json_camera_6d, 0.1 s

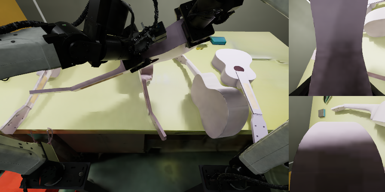R 131 -201 446, -9 0 100, 37 93 3, 70. L -1 -151 450, 52 -24 82, 37 93 4, 75. Camera 549, 0 -64 -77
{"right": {"position": [0.131, -0.201, 0.446], "rotation": [0.924, -0.373, 0.080, 0.372, 0.928, 0.030], "gripper": 0.070}, "left": {"position": [-0.001, -0.151, 0.450], "rotation": [0.769, -0.281, -0.574, 0.368, 0.929, 0.038], "gripper": 0.075}}

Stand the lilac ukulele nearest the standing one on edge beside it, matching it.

{"right": {"position": [0.131, -0.202, 0.446], "rotation": [0.925, -0.372, 0.080, 0.370, 0.928, 0.038], "gripper": 0.030}, "left": {"position": [-0.002, -0.150, 0.451], "rotation": [0.771, -0.286, -0.570, 0.372, 0.927, 0.039], "gripper": 0.033}}
